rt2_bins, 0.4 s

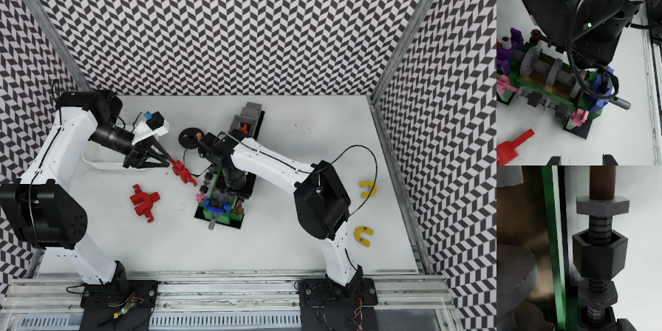R 260 -23 89, -1 -7 -100, -25 -96 7, 36. L 289 168 241, -9 -78 -61, -96 -9 26, 24. Camera -119 -39 880, 52 -1 -85, -1 -100 1

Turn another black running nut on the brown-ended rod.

0 129 129 136 129 127 127 167 128 128 128 128 128 128 194
